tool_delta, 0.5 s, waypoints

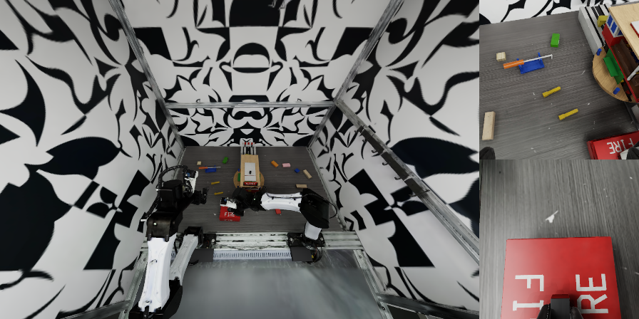R -50 824 270, -62 79 2, 5 1 100, 12. L -195 592 301, 20 58 79, 97 0 -24, 91. Camera 904, 1 78 62, 100 -1 0

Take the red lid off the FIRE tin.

R508502498499503499488 L500500500500500500500
